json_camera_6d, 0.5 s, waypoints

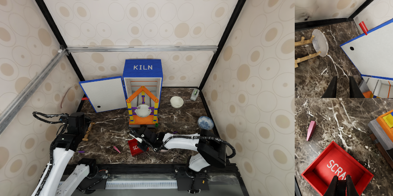R -57 292 832, -54 29 79, 47 -68 56, 12. L -384 137 764, -30 -20 93, 46 -89 -4, 21. Camera 907, 0 -64 -77
{"right": {"position": [-0.057, 0.292, 0.832], "rotation": [-0.703, -0.673, -0.229, 0.467, -0.681, 0.564], "gripper": 0.012}, "left": {"position": [-0.384, 0.137, 0.764], "rotation": [-0.836, -0.417, -0.358, 0.460, -0.887, -0.042], "gripper": 0.021}}

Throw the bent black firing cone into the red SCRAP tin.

{"right": {"position": [-0.069, 0.305, 0.845], "rotation": [-0.691, -0.666, -0.282, 0.430, -0.692, 0.580], "gripper": 0.007}, "left": {"position": [-0.386, 0.135, 0.762], "rotation": [-0.837, -0.404, -0.368, 0.447, -0.894, -0.034], "gripper": 0.022}}
